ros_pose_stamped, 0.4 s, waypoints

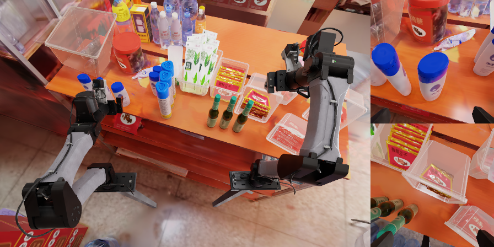R 274 -350 306, 49 1 -87, 3 -100 0, 92. L 324 306 166, 88 -7 -48, -8 -100 1, 91. Camera -158 -9 859, 45 -1 -89, -1 -100 0
right_pose: {position: {x: 0.2738, y: -0.3504, z: 0.3061}, orientation: {x: -0.968, y: -0.013, z: -0.251, w: 0.001}}
right_gripper: {position: 0.0920}
left_pose: {position: {x: 0.3241, y: 0.3065, z: 0.1659}, orientation: {x: 0.859, y: -0.030, z: 0.511, w: 0.025}}
left_gripper: {position: 0.0910}

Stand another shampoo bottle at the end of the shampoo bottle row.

right_pose: {position: {x: 0.2736, y: -0.3503, z: 0.3062}, orientation: {x: -0.968, y: -0.013, z: -0.251, w: 0.002}}
left_pose: {position: {x: 0.3156, y: 0.3070, z: 0.1527}, orientation: {x: 0.870, y: -0.034, z: 0.492, w: 0.025}}
left_gripper: {position: 0.0918}
